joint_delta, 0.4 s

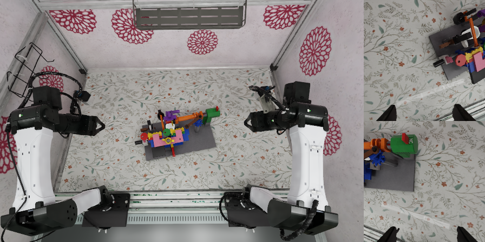R joints -12 74 83 -80 -21 -19, 262 -297 270, 39 28 -88, 24 -95 -20, 57. L joints 12 75 84 -83 21 20, 254 296 269, 34 -30 -89, -23 -95 23, 59. Camera -42 -35 905, 44 1 -90, -1 -100 -2

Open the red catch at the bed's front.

R502509512467500498501 L500500500500500500501
